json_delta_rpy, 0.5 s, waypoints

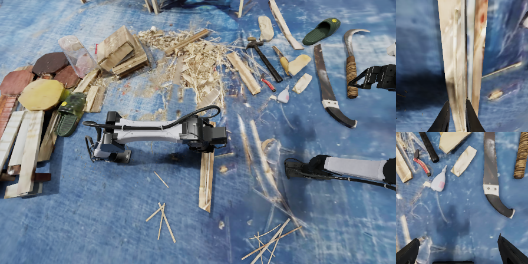R 273 -538 303, 45 1 -89, -2 -100 -2, 92. L 59 5 84, 2 -14 -99, -7 -99 14, 17. Camera -82 -2 722, 32 7 -94, 8 -100 -4

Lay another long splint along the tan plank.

{"right": {"position": {"x": 0.1, "y": 0.0, "z": 0.2}, "rotation": {"roll": 0.0, "pitch": -0.1, "yaw": 0.0}}, "left": {"position": {"x": 3.5, "y": 80.5, "z": 20.0}, "rotation": {"roll": -8.3, "pitch": -1.7, "yaw": -0.4}, "grip": 0.33}}
